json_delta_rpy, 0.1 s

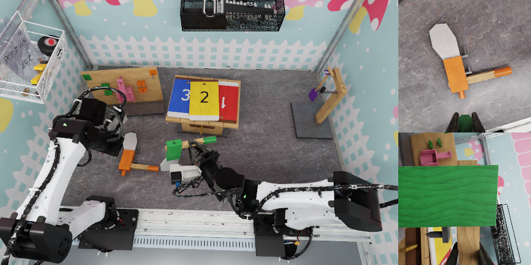R 187 15 256, 83 56 -3, 12 -13 98, 18. L 209 270 180, 29 -11 -95, -30 -95 2, 14. Camera -139 -19 922, 48 2 -87, 4 -100 0

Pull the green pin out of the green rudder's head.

{"right": {"position": {"x": 0.0, "y": -0.1, "z": -0.4}, "grip": 0.00}, "left": {"position": {"x": 1.7, "y": 9.6, "z": -11.2}, "rotation": {"roll": 0.8, "pitch": 2.0, "yaw": 1.5}, "grip": 0.00}}
